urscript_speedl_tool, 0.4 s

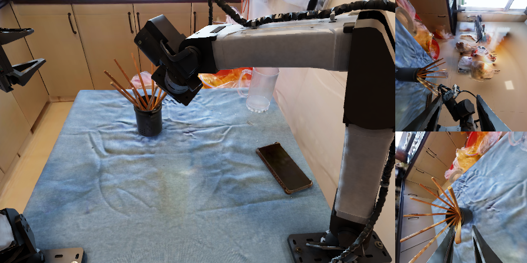R -43 358 545, -14 67 73, 80 51 -32, 30. L -314 234 480, 56 2 83, -3 -100 4, 58. Camera 544, 3 68 73, 100 -4 0

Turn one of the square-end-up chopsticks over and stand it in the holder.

speedl(in_tool([-0.002, 0.002, 0.001, -0.01, 0.00, 0.01]), a=5) # right
rq_move(255) # right
speedl(in_tool([0.000, 0.000, 0.000, 0.00, -0.01, 0.00]), a=5) # left
rq_move(98) # left
